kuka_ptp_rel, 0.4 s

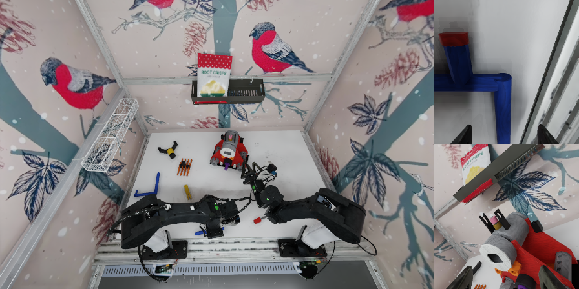R joints 51 86 20 78 38 26, 312 -89 227, 97 22 14, 26 -80 -55, 60. L joints -71 87 47 -49 0 12, 80 83 39, -2 0 -100, -99 -16 2, 58. Camera -124 54 897, 64 1 -77, -1 -100 -2

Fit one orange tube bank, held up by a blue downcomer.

R: GRIP(60.4)
L: PTP_REL {A1 0.03, A2 1.67, A3 -1.74, A4 3.39, A5 0.00, A6 0.04}
L: GRIP(57.9)
